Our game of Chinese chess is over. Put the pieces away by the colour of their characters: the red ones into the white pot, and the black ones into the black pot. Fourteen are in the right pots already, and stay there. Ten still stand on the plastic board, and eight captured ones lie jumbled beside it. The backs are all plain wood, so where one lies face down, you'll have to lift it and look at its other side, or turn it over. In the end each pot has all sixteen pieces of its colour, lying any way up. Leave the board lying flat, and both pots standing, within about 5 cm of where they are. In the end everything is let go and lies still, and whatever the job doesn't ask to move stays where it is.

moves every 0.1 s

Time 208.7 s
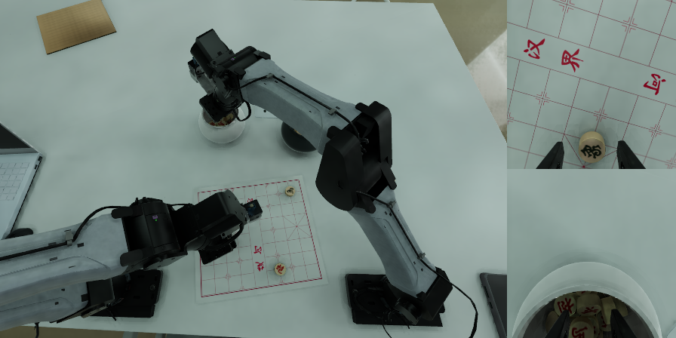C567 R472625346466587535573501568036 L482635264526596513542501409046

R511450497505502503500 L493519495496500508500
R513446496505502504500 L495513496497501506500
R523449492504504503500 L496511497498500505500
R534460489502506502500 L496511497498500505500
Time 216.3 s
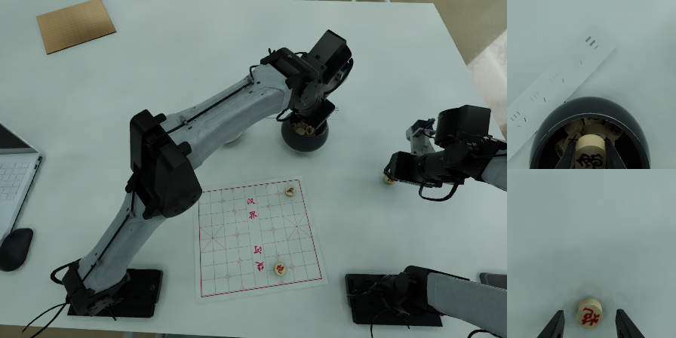C567 R593634302507595529597500477045 L539619338540585535566500425024

L498527497496500504490
L497520497497500504490
L497513497498500503490
R499507498497500501500 L498509497498500502514
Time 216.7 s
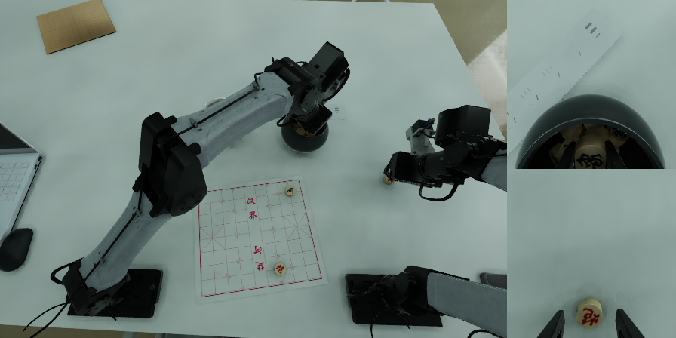C567 R593634302507595529597500477045 L539625338537586534566501425026

R498514496494500501500 L498506497498500502512
R498518494492500502500 L499491497500500500509
R498520493492500502500 L499477497502501498500
R498516494493500502500 L497465491503501497500
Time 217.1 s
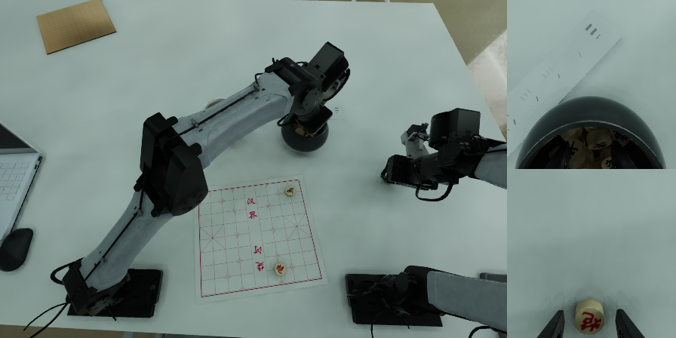C567 R593638300506597524597500477045 L539625339537586534566501425036

R499512496495500501500 L496451486504501496500
R499509497496500501500 L496449487504501495500
R499508497497500501491 L496449478504502495500
R499508497496500501491 L495460465502505497500
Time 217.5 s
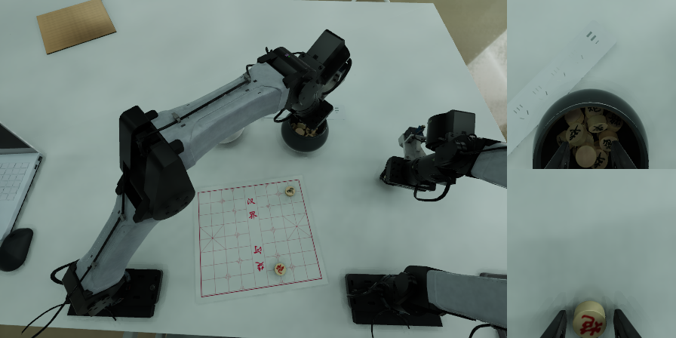C567 R592640299505598521597500477039 L537616336539585535566501425036

R499509497496500501473 L493473453500507500500
R499508497496500501478 L496475451501508500500
R499506498498500500488 L496476452502509499500
R500506498498500500490 L494477454502509499500
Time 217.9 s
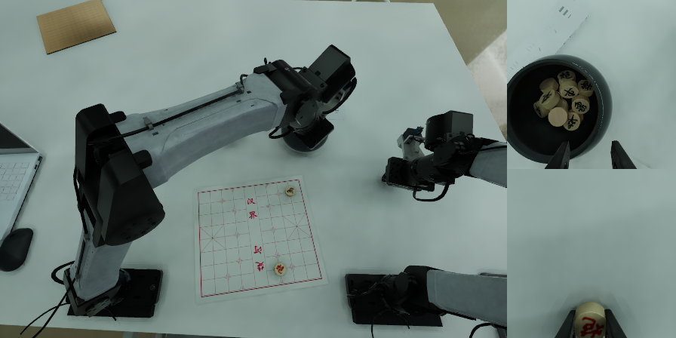C567 R592641299504598520597501477025 L534615321538587530561501421036

R498497498497500500490 L492478455502510499500
R497489498497500500490 L492479455502511500500
R485480499498498500490 L492481453501511500500
R475473501501496500490 L492484452500512501500
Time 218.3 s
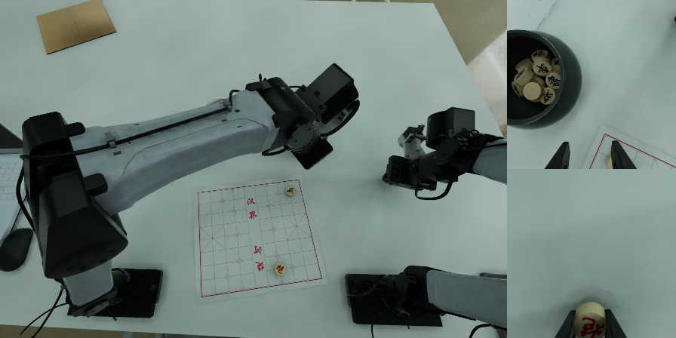C567 R590638299503598519597501478025 L532613307539588527553502415036

R465473502502494500490 L491486451500512501500
R462476501501494500490 L490488451500512501500
R462480501501495500490 L488490450499512501505
R462482502501495500490 L489490451499512501505
